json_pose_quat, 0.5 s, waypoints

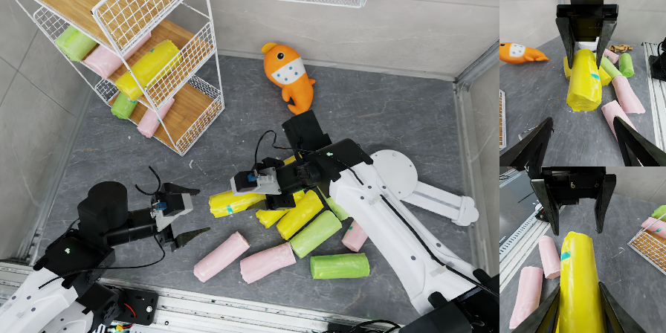R 273 19 148, -27 71 -65, 94 35 -1, 47. L 226 120 141, 40 -80 -44, -90 -44 0, 80. Camera 150 -3 723, 31 5 -95, 15 -99 0
{"right": {"position": [0.273, 0.019, 0.148], "rotation": [0.347, -0.519, -0.744, -0.238], "gripper": 0.047}, "left": {"position": [0.226, 0.120, 0.141], "rotation": [0.278, 0.720, -0.448, 0.452], "gripper": 0.080}}

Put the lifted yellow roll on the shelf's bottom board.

{"right": {"position": [0.274, 0.019, 0.147], "rotation": [0.345, -0.520, -0.744, -0.237], "gripper": 0.036}, "left": {"position": [0.241, 0.067, 0.146], "rotation": [0.273, 0.723, -0.428, 0.468]}}
